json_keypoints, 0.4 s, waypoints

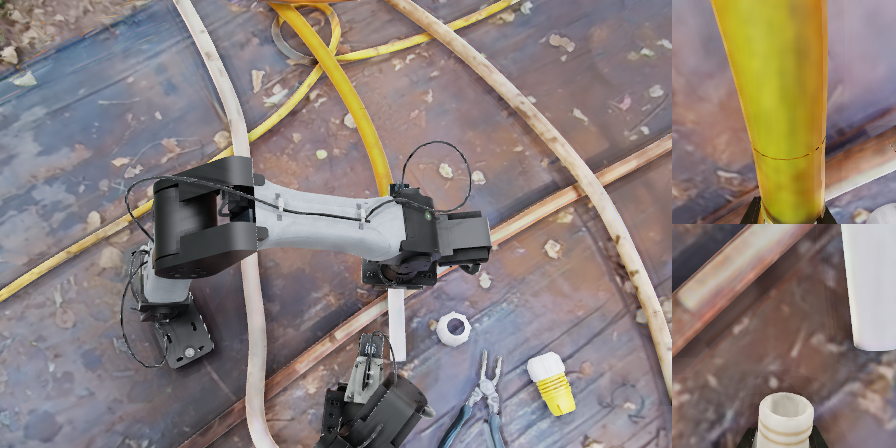R 202 -57 24, 25 38 -89, 83 -56 0, 26. L 321 72 48, 1 2 -100, 88 -48 0, 25. Camera 150 -75 1003, 13 25 -96, 89 -45 0
{"right": {"points": [171.2, -102.4, 130.4, 182.6, -44.1, 23.6, 220.5, -69.8, 23.4]}, "left": {"points": [319.7, 69.4, 168.4, 340.3, 60.9, 48.4, 300.8, 82.2, 48.5]}}

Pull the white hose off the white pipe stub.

{"right": {"points": [171.9, -102.1, 130.3, 194.3, -49.1, 24.5, 210.9, -60.3, 24.3]}, "left": {"points": [317.5, 69.0, 165.8, 325.2, 65.5, 45.7, 307.6, 75.0, 46.0]}}
